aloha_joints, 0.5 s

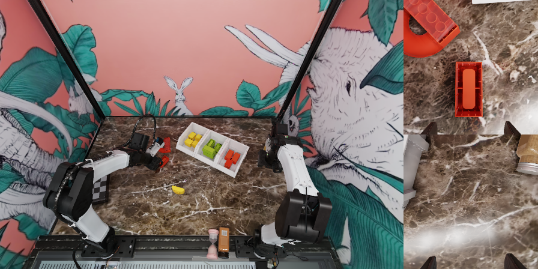R joints -10 84 72 -64 0 0, 298 -355 163, 23 -5 -97, -18 -98 1, 55. L joints -17 97 58 -21 10 15, 373 160 69, 40 -31 -86, -57 -82 3, 54. Camera -118 -61 887, 63 -1 -77, 0 -100 1
[-0.292, 1.701, 1.010, -0.369, 0.172, 0.263, 0.59, -0.171, 1.465, 1.254, -1.120, 0.008, 0.004, 0.60]

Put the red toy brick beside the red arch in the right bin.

[-0.311, 1.833, 1.000, -0.208, 0.159, 0.256, 0.60, -0.171, 1.465, 1.254, -1.120, 0.008, 0.004, 0.60]
